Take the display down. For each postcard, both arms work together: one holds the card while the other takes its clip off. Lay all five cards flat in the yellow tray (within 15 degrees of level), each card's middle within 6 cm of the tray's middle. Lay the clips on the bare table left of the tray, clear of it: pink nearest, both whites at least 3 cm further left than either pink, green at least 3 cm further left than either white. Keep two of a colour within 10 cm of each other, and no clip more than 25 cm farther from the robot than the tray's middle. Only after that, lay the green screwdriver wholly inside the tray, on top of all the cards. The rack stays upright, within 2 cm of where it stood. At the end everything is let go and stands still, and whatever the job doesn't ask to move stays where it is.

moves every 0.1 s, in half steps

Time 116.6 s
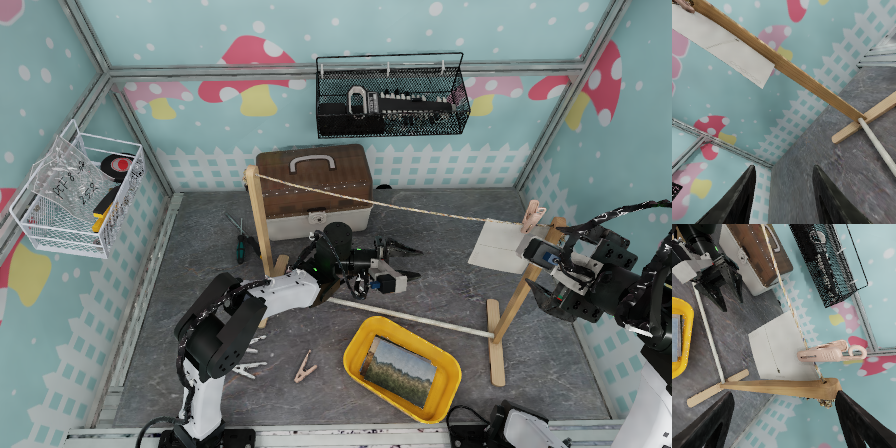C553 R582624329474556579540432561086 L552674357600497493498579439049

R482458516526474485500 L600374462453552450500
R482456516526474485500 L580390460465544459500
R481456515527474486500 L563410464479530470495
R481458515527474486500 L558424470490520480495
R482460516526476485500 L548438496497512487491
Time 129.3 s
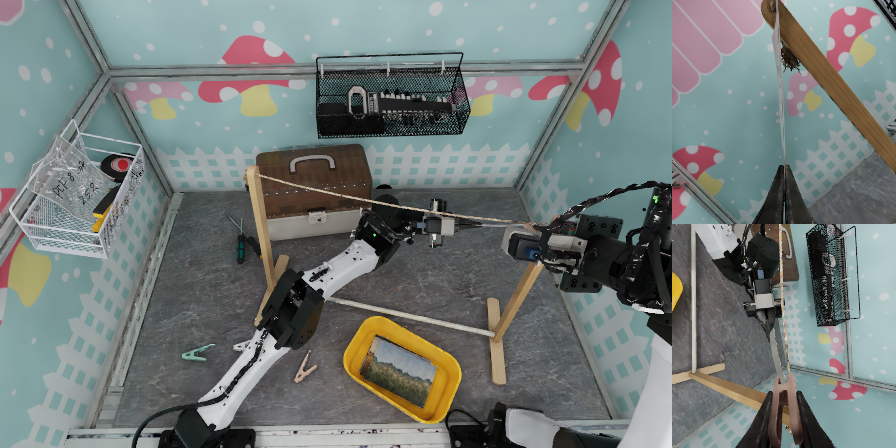C553 R579619336471558576512423563020 L578657370593473474498566425002

R491478502511496504490 L493500501499496496498
R491478502512496503490 L490500500498492494498
R490478503512496503490 L484484499500488490498
R491478502511496504490 L482464496502484483498
R492478503511496504490 L477434490507482477498
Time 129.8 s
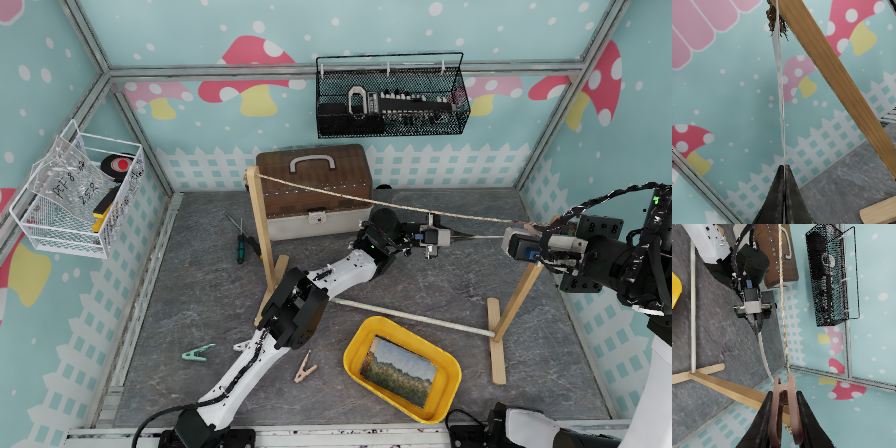C553 R579619336471558577512423562020 L578670371594475479499561420002

R492478503511496504490 L475410481511480471498
R488478501511496504490 L476402478511480469498
R488478501511496504490 L478406474513478467498
R491478502511496504490 L484418470510478467498
R492478503511496504490 L486428463508478468498
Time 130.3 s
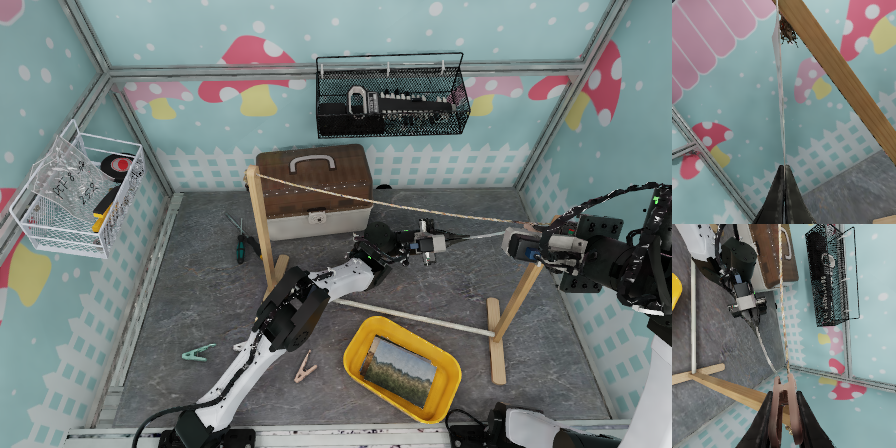C553 R579619336471557577512423562020 L575669370593466490514560421002

R492478503510496503490 L484430460508478468498
R490478503510496503490 L481428456511476469498
R490478500512496503490 L477424454513476467498
R492478499512496503490 L473424455512474470498
R492480503510496503490 L468426456511474471498
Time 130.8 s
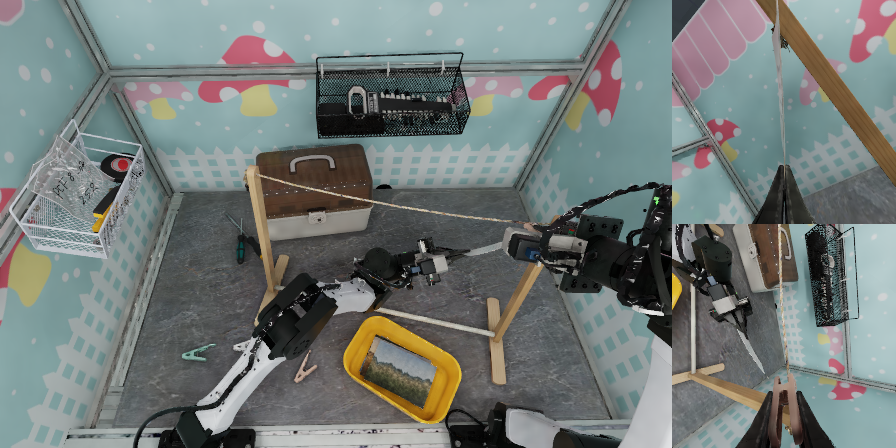C553 R579619336471557577512423562020 L575672363591458501527556421002

R492480503510496503490 L458432462508476478498
R491480502510496503490 L449436467506478482498
R492478499512496503490 L432448464499476493498
R493478501511496504490 L420458459493474501498
R492480503510496503490 L409474439492464519498
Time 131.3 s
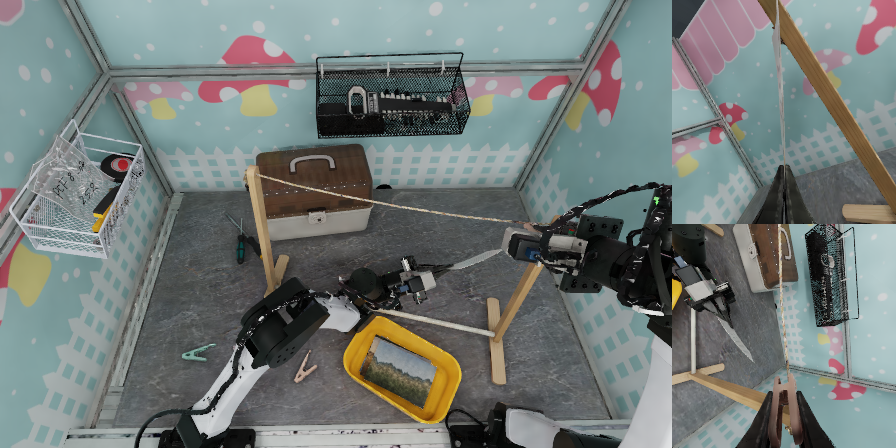C553 R579619336471557577512423562020 L564677356592464517534550420002

R490480503510496503490 L405484427495456532498
R475490497505488504490 L401506412509450557498
R463502491501482504490 L401530412521446575498
R432532484488466504490 L401558415537450593498
R412558478477454503490 L400584421546456608498
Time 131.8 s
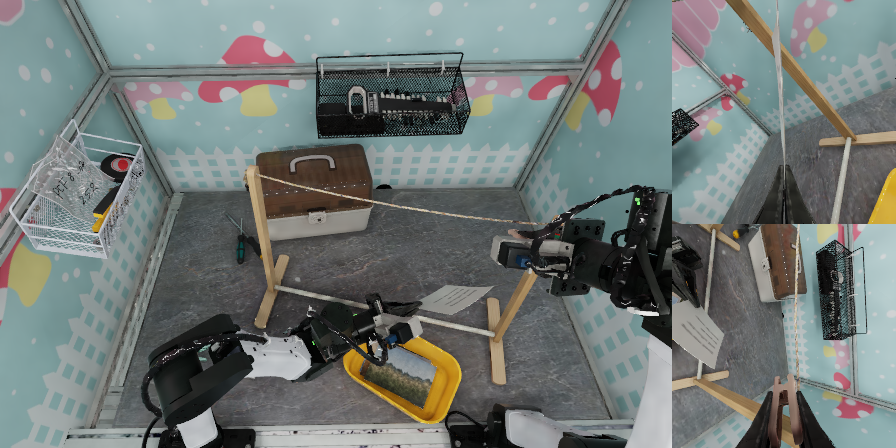C553 R572623334461561569504426567020 L545680335592498539530566432002

R384586471465440497490 L402606429550468616498
R370606470456432489490 L398618435549478621498
R358622471454430477490 L405620450540488613498
R358628477457432470490 L411618460532494602498
R359636485465438464490 L432606482522496580498
